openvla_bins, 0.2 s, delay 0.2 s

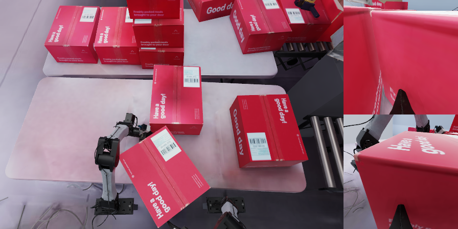R -13 534 999, -68 -59 43, 72 -65 24, 0. L -96 128 1214, 98 18 10, -12 89 -43, 0. Camera 1248, 1 -42 -91

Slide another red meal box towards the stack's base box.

132 134 124 126 124 122 0 123 120 130 133 124 124 0
